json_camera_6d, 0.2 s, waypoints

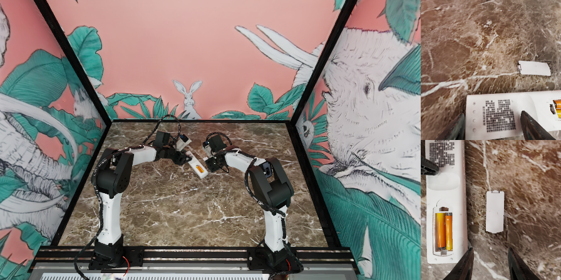R 10 128 983, -26 29 92, 82 -43 37, 41. L -125 84 1035, 68 16 72, 56 52 -64, 64. Camera 880, 0 -63 -77
{"right": {"position": [0.010, 0.128, 0.983], "rotation": [-0.507, -0.853, 0.128, 0.822, -0.432, 0.372], "gripper": 0.041}, "left": {"position": [-0.125, 0.084, 1.035], "rotation": [0.472, -0.842, -0.264, 0.563, 0.517, -0.645], "gripper": 0.064}}

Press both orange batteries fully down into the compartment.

{"right": {"position": [-0.004, 0.074, 0.963], "rotation": [-0.461, -0.887, -0.013, 0.826, -0.435, 0.358], "gripper": 0.042}, "left": {"position": [-0.125, 0.084, 1.035], "rotation": [0.472, -0.841, -0.264, 0.562, 0.518, -0.645], "gripper": 0.063}}
